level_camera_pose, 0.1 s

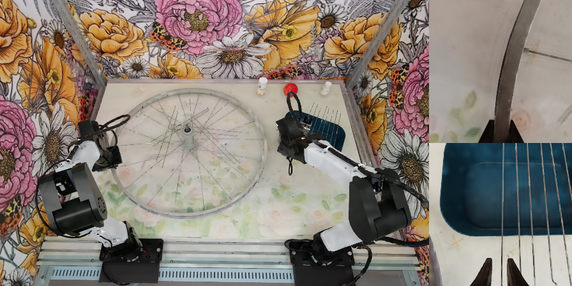R 287 832 465, 27 83 49, 88 -2 -47, 17. L -385 873 427, -9 96 27, 94 -1 33, 14. Camera 928, 0 86 51, 100 1 0
R572708366527583549588498453017 L404718357491596527594499533014

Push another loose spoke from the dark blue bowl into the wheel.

R572708366528583548588498453017 L402718357486596526589501545009
